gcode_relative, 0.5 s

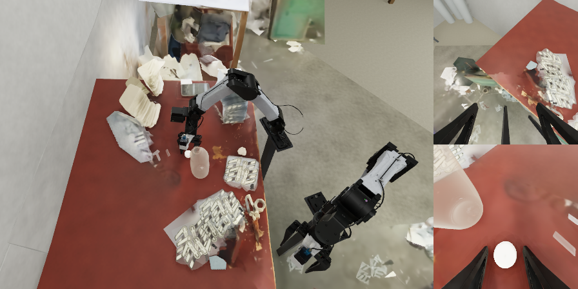R 458 -260 18, 37 59 -72, 83 -55 -2, 58. L 278 329 262, 61 22 -76, 34 -94 0, 94. Camera 535 353 1079, -18 -49 -85, -94 35 0

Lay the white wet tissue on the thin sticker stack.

T1 G91 G1 X0.1 Y-0.3 Z-0.3 A0.0 B0.0 C0.0 S57.9
T2 G91 G1 X-0.2 Y0.0 Z0.4 A0.0 B-0.1 C-0.2 S94.4
